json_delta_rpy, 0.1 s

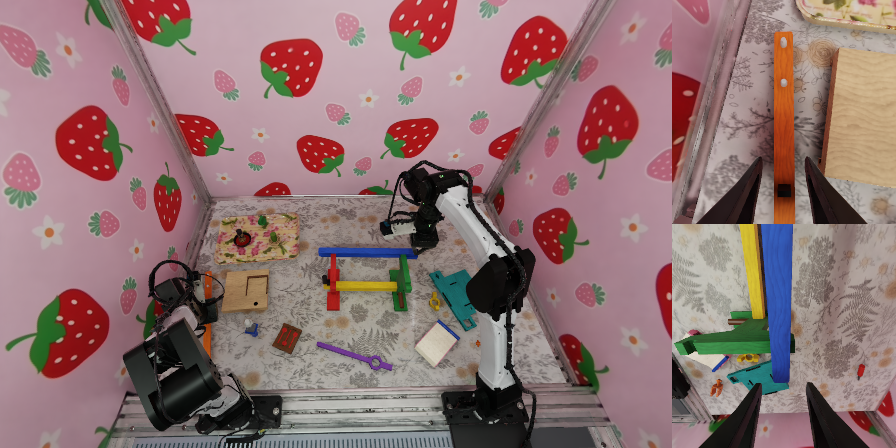R 386 -172 182, 0 3 -100, 100 -4 0, 47. L 263 456 32, 48 11 -87, 22 -98 -1, 45. Camera -107 71 893, 63 -1 -78, -2 -100 0

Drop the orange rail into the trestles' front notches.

{"right": {"grip": 0.51}, "left": {"position": {"x": 0.7, "y": 0.2, "z": -1.8}, "grip": 0.48}}
